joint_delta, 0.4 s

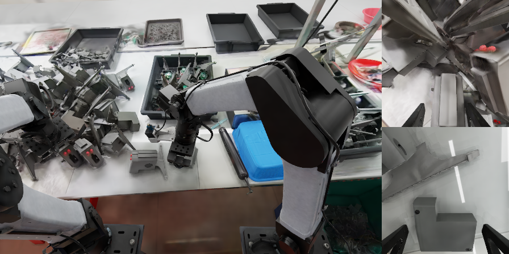R joints 44 111 71 -43 -4 -36, 255 35 29, 3 14 -99, 98 -18 0, 95. L joints 32 81 45 -30 -9 -21, 249 414 79, 26 34 -91, 81 -59 1, 53. Camera -73 -6 569, 63 2 -78, 2 -100 -1

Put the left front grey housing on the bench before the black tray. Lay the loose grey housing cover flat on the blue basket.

R501518500514496496500 L505540504535506519499
